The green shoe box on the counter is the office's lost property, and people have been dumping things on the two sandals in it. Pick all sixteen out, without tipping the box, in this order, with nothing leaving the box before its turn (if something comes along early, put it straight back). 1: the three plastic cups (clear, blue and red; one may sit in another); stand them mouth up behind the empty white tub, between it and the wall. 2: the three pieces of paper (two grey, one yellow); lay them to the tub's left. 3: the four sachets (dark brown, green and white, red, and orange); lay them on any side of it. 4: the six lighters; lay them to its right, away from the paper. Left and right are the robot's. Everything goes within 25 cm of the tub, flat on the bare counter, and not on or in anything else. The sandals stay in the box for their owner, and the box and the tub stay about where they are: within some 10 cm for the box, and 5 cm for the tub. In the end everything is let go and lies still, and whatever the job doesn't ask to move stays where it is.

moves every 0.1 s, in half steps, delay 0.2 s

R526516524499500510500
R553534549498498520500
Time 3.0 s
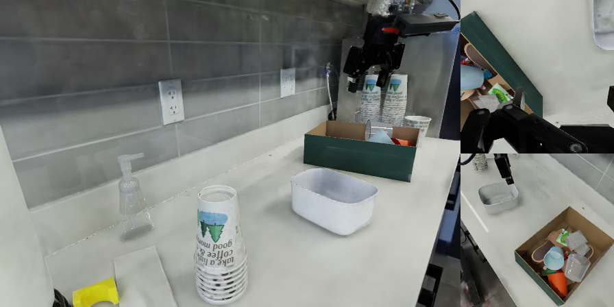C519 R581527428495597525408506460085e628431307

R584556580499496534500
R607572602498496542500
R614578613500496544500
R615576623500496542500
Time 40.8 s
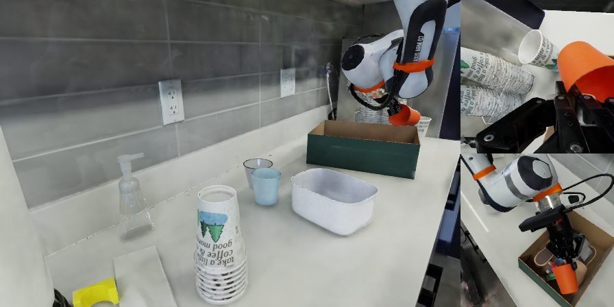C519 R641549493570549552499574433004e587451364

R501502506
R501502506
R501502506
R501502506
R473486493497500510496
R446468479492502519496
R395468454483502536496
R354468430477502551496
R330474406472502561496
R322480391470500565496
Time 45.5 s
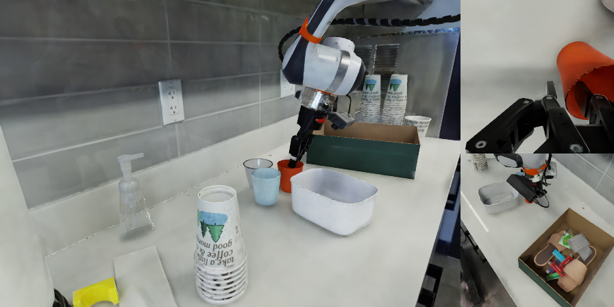C519 R542580445471596503447487416024e591444357

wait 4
R508476499
R514454499
R527420507
R539390510
R564390542493510493500
R585402570490518485500
R600428597490522481500
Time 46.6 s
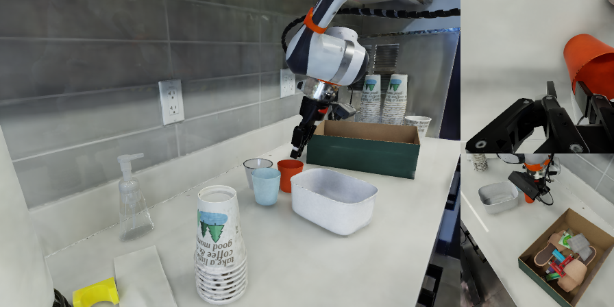C519 R546570451471596505448489416024e594443356

R605452612488522479500
R600476615488522479500
R594494617490520479500
R579506607490518479520
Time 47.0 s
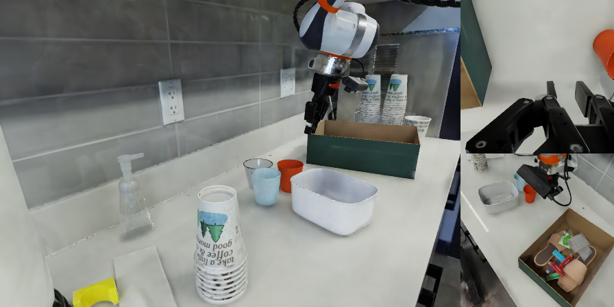C519 R561558466478597505439490421024e597443358

R570512596490518479520
R563512590490518477533
R565510590490518477524
R567510592490518479531
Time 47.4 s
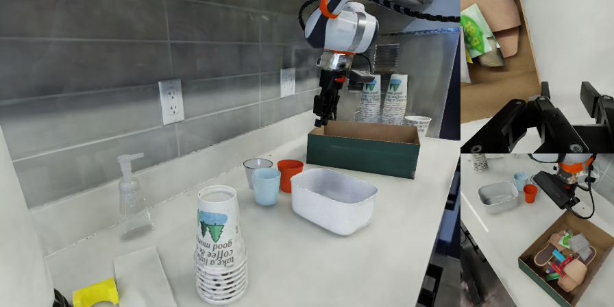C519 R573559482487599504432494427049e595452369

R572512595492520479522
R567512586492518481523
R558510575492516481514
R537506551494512484507
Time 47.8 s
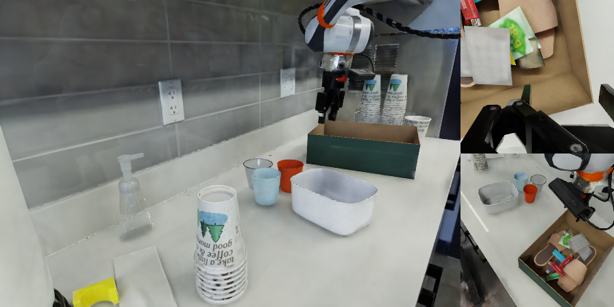C519 R583561495494600502427497432081e594461378

R521500530495508488500
R511496513495506490500
R508492501495506492500
R510490497495506492500
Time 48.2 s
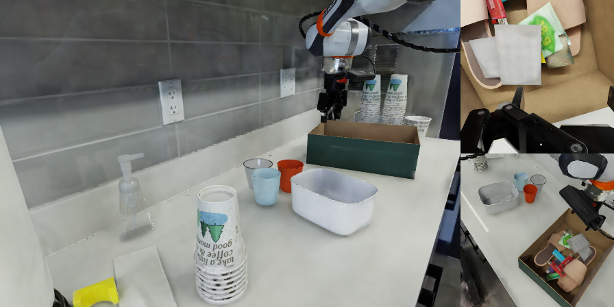C519 R585563500496600501425498433085e594467383

R512490495495506492500
R510492497497504494500
R506496497
hold
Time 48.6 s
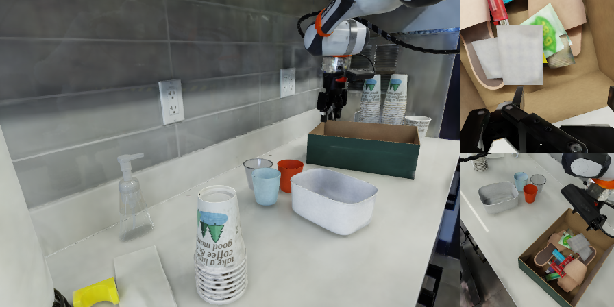C519 R586562500499600500424499435085e594468383

hold
hold
hold
hold
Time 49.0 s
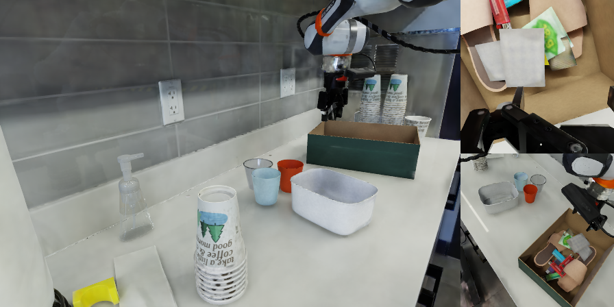C519 R587562500500600499424499435085e594468383

hold
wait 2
R533514505492498499500
R563530512486498499500
R588554519480496498493
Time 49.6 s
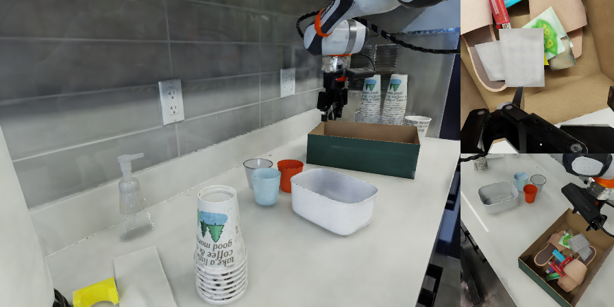C519 R587562499500600499424499435085e595470384

R601576526478492500493
R571582525486492501494
R536582521492492503500
R503564512498494504500
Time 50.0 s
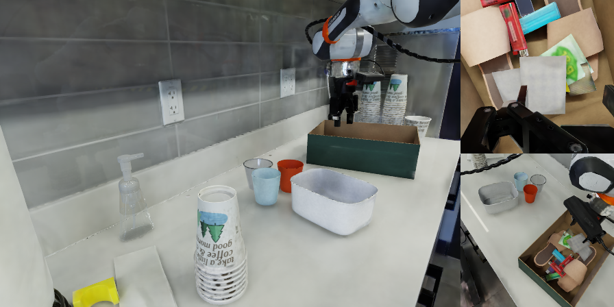C519 R602570500503599488423494436078e599477389

R485546508501494506500
R482532506503494508500
R487528507505496508500
R490528505505496508500
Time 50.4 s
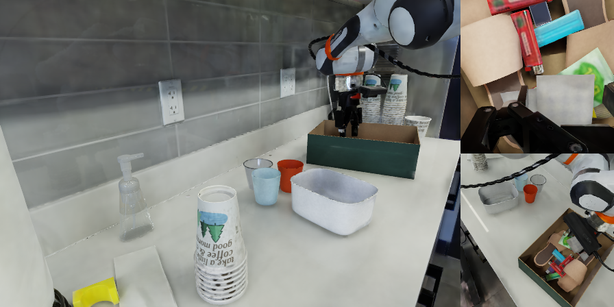C519 R603580499504599485424494435077e600484393

R492530503503496508500
R490524501503496508500
R490516503503496508500
R490510505505496508500
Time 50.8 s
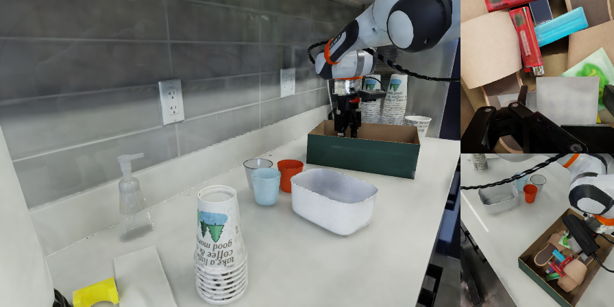C519 R604582499505599485424494435077e600485393

R490506505505496508500
R490506505505496508471
R490506503503496508471
R490504501503498508474
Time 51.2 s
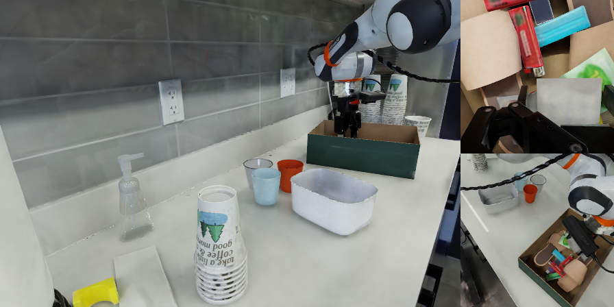C519 R604583500505599486424494435074e600486393

R492500501503498508484
R494498499501500506485
R496498496500500504486
R496496496498500502486
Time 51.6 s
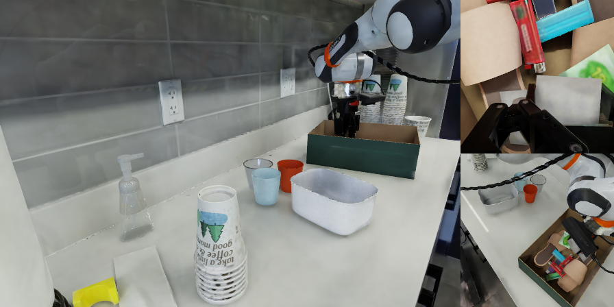C519 R603584500502599487425493434062e600485393

R498496496
R498498496
R500498496
R502498496
